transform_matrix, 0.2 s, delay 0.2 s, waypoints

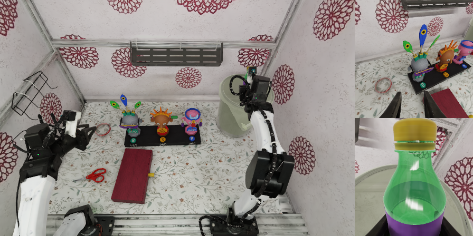R 520 -414 329, 91 -24 -35, -16 -96 24, 56. L 298 286 306, 87 -37 -34, -39 -92 1, 30. Camera -134 -58 887, 64 -1 -77, -1 -100 1
right matrix: 0.395 -0.156 0.905 0.520 0.166 -0.957 -0.237 -0.414 0.903 0.244 -0.353 0.329; gripper: 0.056
left matrix: 0.314 -0.388 0.866 0.298 -0.126 -0.922 -0.367 0.286 0.941 0.006 -0.339 0.306; gripper: 0.030

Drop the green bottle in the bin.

right matrix: 0.293 -0.168 0.941 0.516 0.173 -0.959 -0.225 -0.408 0.940 0.229 -0.252 0.369; gripper: 0.046
left matrix: 0.316 -0.395 0.863 0.298 -0.130 -0.919 -0.373 0.287 0.940 0.006 -0.341 0.305
